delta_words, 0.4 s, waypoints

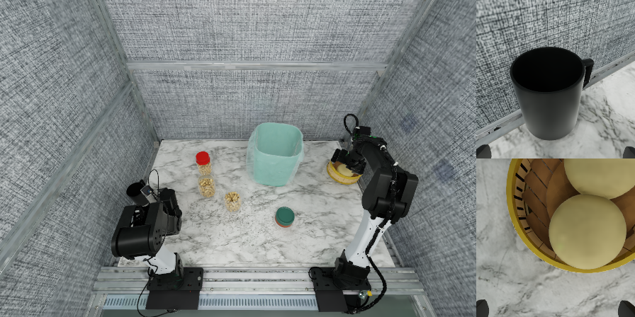R 504 747 572, 9 95 30, 85 8 -52, 92. L -394 787 419, -78 30 55, 58 1 82, 93. Camera 876, 0 77 64, 100 0 0

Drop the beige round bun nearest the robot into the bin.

R right 46 up 1 away 18 tipnear 8 cw 13 tipleft 5 open 1 L right 0 open 1
